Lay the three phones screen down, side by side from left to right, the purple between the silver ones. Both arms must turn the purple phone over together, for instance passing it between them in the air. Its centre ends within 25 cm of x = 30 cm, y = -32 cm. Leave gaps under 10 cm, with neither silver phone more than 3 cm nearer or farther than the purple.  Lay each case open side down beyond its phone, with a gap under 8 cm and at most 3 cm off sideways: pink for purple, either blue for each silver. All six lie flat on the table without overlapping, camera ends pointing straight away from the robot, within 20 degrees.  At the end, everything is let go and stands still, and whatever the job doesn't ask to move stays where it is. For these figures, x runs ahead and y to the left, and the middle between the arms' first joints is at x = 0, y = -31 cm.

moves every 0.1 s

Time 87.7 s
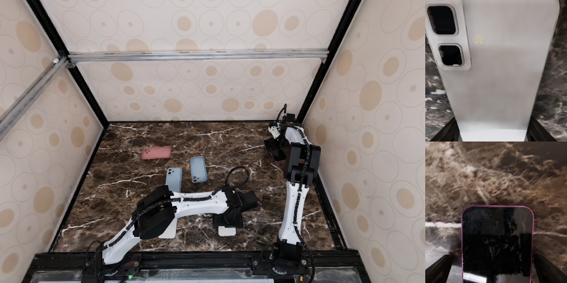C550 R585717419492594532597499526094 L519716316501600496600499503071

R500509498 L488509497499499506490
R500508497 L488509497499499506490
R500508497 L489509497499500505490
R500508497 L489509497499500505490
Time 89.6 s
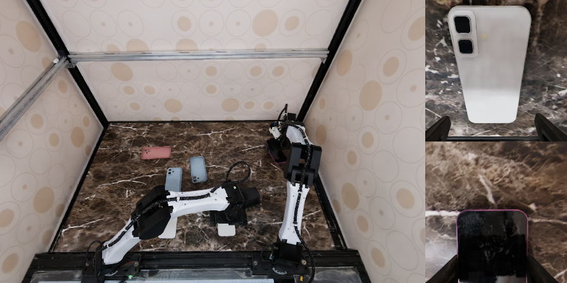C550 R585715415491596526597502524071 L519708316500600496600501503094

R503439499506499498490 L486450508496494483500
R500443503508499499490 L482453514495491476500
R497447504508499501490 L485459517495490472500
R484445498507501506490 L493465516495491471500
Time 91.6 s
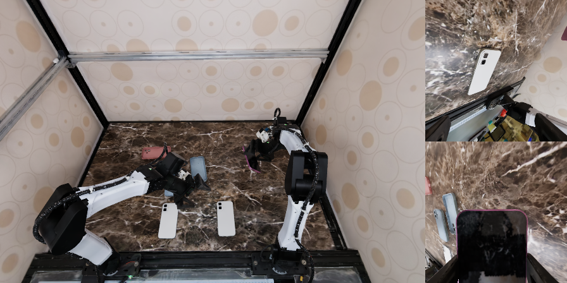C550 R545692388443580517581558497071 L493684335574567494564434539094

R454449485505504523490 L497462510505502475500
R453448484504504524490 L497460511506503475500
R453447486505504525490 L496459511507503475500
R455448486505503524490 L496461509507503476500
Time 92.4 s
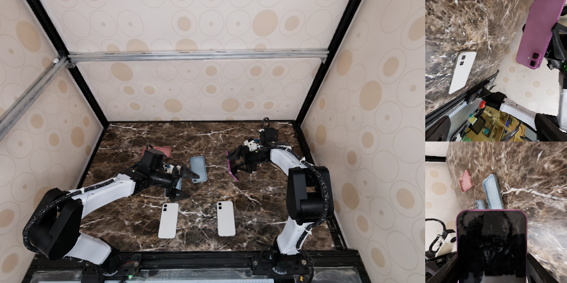C550 R522684374423560520557580480071 L485677343591542499538418543094

R455444487506503526490 L492458508510505477500
R457445487507503525490 L492460507511505478500
R457443486507502526490 L490461506511506479500
R457441487508503526490 L489461506511506480500
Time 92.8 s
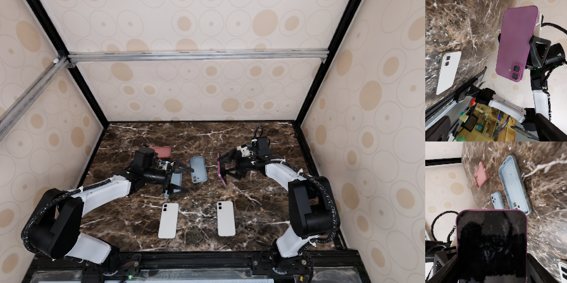C550 R511680368415548523541587471071 L481671346596527501524412541094

R459440488508502526490 L489462506511506481500
R458439488509502525490 L490466505511506482500
R461439492510503524490 L492470503511506484500
R465440493511503522490 L492472503510506486500
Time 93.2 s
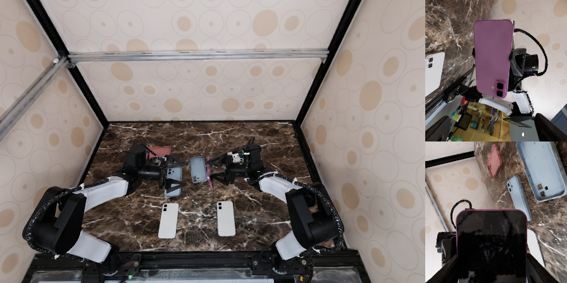C550 R499676361409534524525590465071 L478666350599514502512408538094

R471442496512504520490 L493473502511506487500
R482445502513503516490 L495476499510506490500
R485447503514503514490 L498479497510505492500
R486449503514502513490 L499480496509505493500
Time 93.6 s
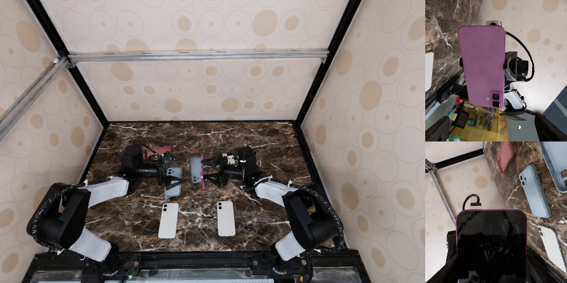C550 R493673360407526527515591462071 L477663351600507501506407535094

R485453500514502512490 L499483497509504494500
R485456498513501511490 L499486497508504495500
R487459499513501511490 L499486497508504495500
R489459501513501510490 L498486497508503495500
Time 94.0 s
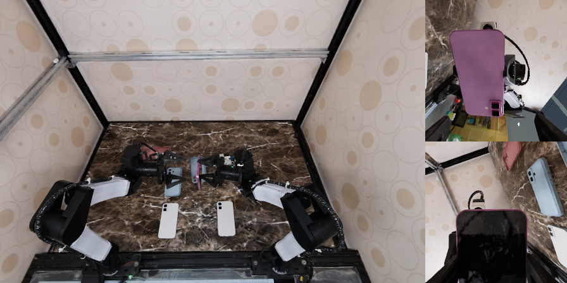C550 R489670359407522529510592462071 L477662352600504500503406534094

R489461501513501510490 L498486497508503496500
R490463502512500509490 L500487496508503497500
R490465503512500508490 L501488496508503497500
R493467503512500507490 L501489496508503497500
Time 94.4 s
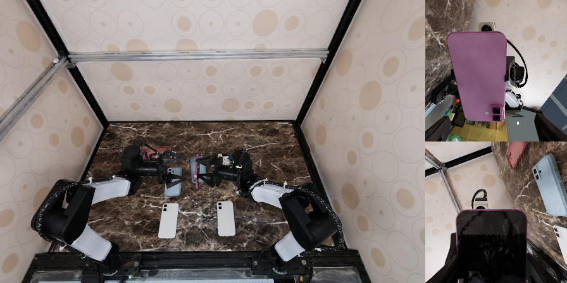C550 R487669359407520530508592462071 L477661352600502500502406534094

R494466503513499507490 L501489497508503497500
R495465502513499507490 L500489497508502498500
R495465502513499507490 L499489496508502498500
R495465502513499507490 L499489496508502498500
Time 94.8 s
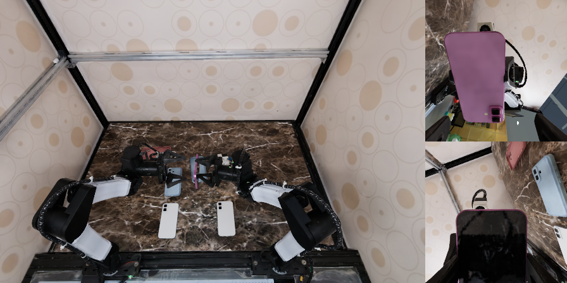C550 R487669359407520530508592462071 L478661353600502500502406534094

R495465502513499507490 L499489496508503498500
R495465502513499506490 L499489496508503498500
R495466501513499506490 L499489496508503498500
R495466501513499506490 L500489496508503498500
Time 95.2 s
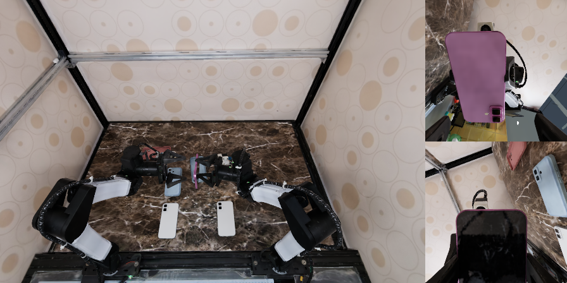C550 R487669359407520530507592462071 L478661353600502500502406534094

R495466501513498506490 L500489496508503498500
R496466501513498506490 L500489497507502498500
R496466501513498506490 L499489497507502498500
R496466501513498506490 L499489497507502498500
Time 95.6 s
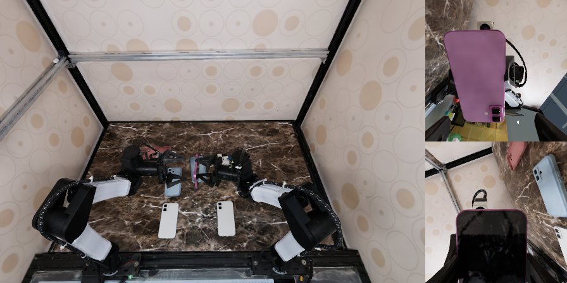C550 R487669359407520530507592462071 L478661352600502500502406534094

R496466501513498506490 L499490497507502498500
R496466501513498506490 L500490497507502498500
R496466501512498506490 L500490497507502498500
R496468501511499506490 L500491497506502498500
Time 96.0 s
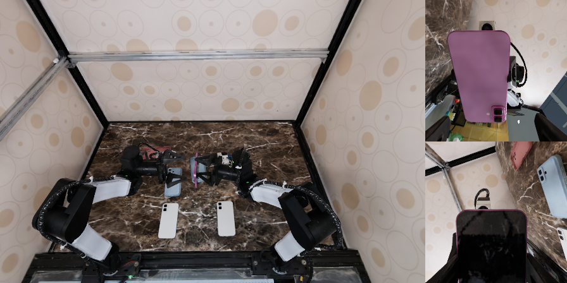C550 R487667360406517531506594466071 L478661352600502500502405532094

R497472500509499505490 L499491497506502499500
R497477500507499504490 L499491497505502499500
R498480500506499503490 L499492497505502499500
R498480500506499503490 L500491497506502499500
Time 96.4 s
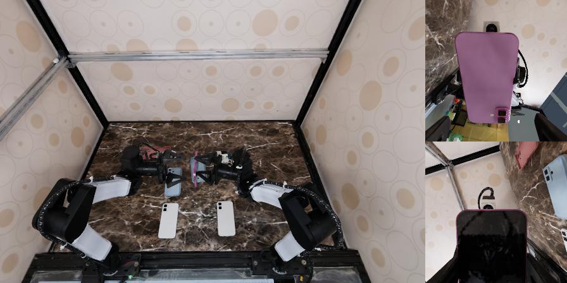C550 R487666360406516531505594468071 L478661352600502499502405533094

R498481500506499503490 L500491497506502499500
R498481500506499503490 L500491497506502498500
R498481500506499503490 L499490498506501498500
R498481500506499503490 L499490498506501498500
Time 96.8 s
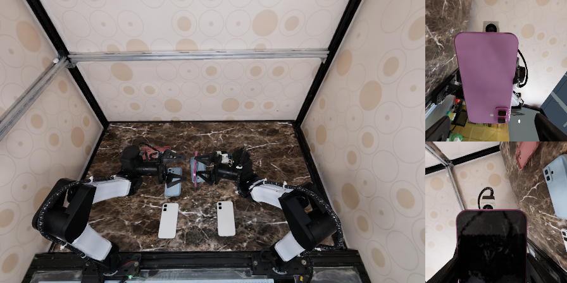C550 R487666360406515531505595468071 L478661352600501499502405532094

R498481500506499503490 L499491498505501499500
R498482499505499503490 L500492497505502499500
R499487499504499502490 L500492497505502499500
R499494499 L499491498505501499500
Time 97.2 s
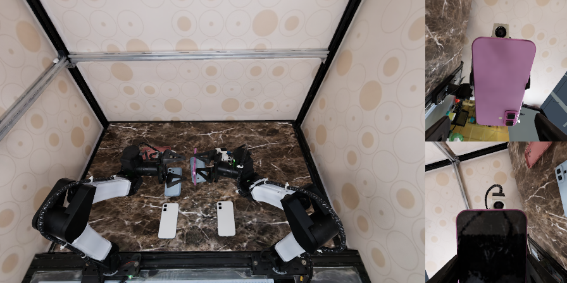C550 R486661360405511531503596473071 L478661352600501499502405532094

L499491498505501499500
L499491498505501499500
L500491497505502499500
R501510501496501498490 L500491497528502498500
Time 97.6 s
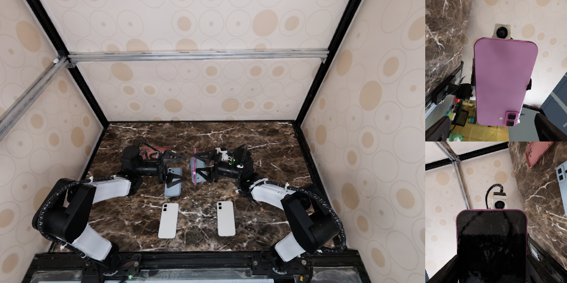C550 R486661360405511530503596473071 L478661352600502499502405531095

R502520501494502497490 L500491498550502498500
R502519501494502497490 L499491498568502498500
R502519501494502497490 L499491498578502498500
R502519501494502497490 L500491498583502498500
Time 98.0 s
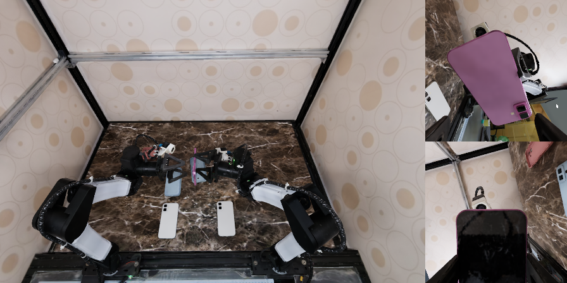C550 R486661360405511530503596473071 L478662352600502499502403477095

R502519501494502497490 L500491498586502498500
R502519501494502497490 L500491498587502498500
R502519501494501497490 L499491498587502498500
R502518500494501497490 L499491498587502498500
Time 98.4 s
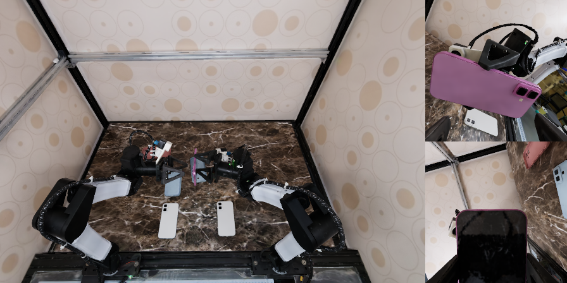C550 R486663360406513531504596471071 L478663352600503499501446416095

R501514499495501498490 L499491498587502498500
R501509499497501499490 L500491498587502498500
R501507499497500499490 L500491497587502498500
R501506499 L500491498587502498500
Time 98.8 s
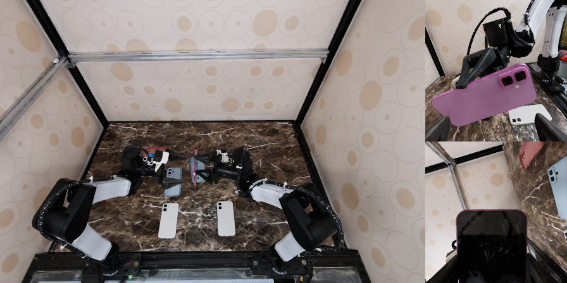C550 R486664360406514531504595470071 L477663353600504500500521402095

R501506499 L499491498587502498500
R501506500 L499491498587502498500
R501506500 L499491498587502498500
R501506500 L500496488563508497500
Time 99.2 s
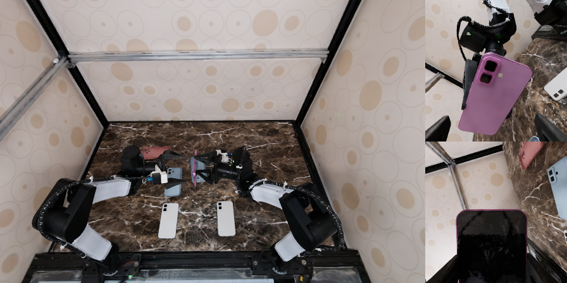C550 R486664360406514531504595470071 L477663354600503501498583444095

R501505499 L501501478539514497500
R501505499 L501501474521516498500
R501505499 L501502474512516498500
R501504499 L506502482506510499500
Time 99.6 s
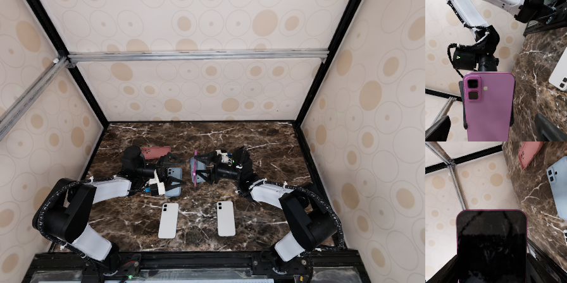C550 R486664360406514531504595470071 L478663349599503490494595468095

R501504499 L510501491503504500500
R501504499 L515503498501498501500
R501504499 L516503504500494501500
R501504499 L514503507500493502500
